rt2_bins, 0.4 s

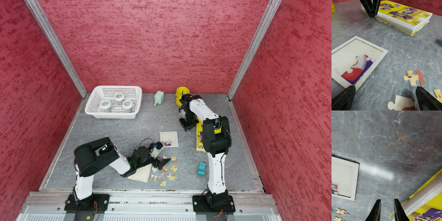R 390 -204 59, -6 1 -100, 38 -93 -3, 19. L 248 -63 19, 48 -77 -41, -83 -55 6, 93. Camera -118 -66 866, 63 0 -78, 1 -100 1

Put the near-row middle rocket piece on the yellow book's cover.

0 113 161 128 128 127 101 208 128 128 128 128 129 128 1
